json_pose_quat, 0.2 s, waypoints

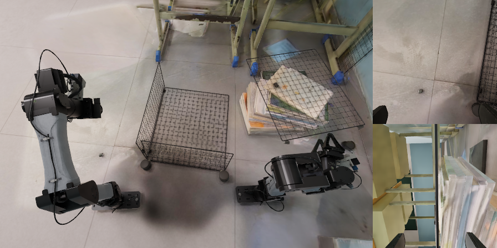R 169 -552 206, 96 -27 2, 2 1 -100, 62. L 277 356 317, 46 -1 -89, 2 -100 1, 92. Camera -128 19 960, 46 -3 -89, -5 -100 0
{"right": {"position": [0.169, -0.552, 0.206], "rotation": [0.435, -0.419, 0.562, -0.565], "gripper": 0.062}, "left": {"position": [0.277, 0.356, 0.317], "rotation": [0.005, 0.971, 0.009, 0.237], "gripper": 0.092}}

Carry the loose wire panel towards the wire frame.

{"right": {"position": [0.197, -0.553, 0.204], "rotation": [0.430, -0.415, 0.566, -0.567], "gripper": 0.055}, "left": {"position": [0.277, 0.356, 0.318]}}
